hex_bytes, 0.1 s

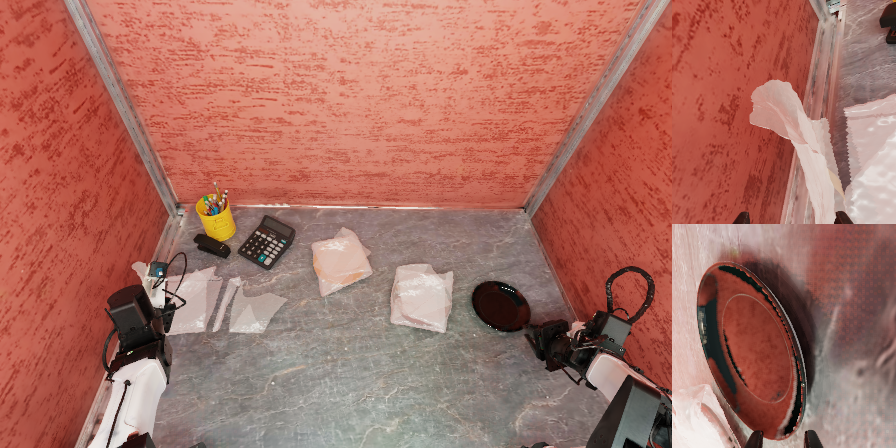R 476 816 365, -17 71 68, 22 70 -68, 21. L -410 716 392, -47 48 74, 83 52 19, 39. Camera 870, 1 76 65, 100 -2 0

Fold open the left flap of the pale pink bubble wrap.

76879B7B37F676176ACDF8B581D7357D57F5803A0C
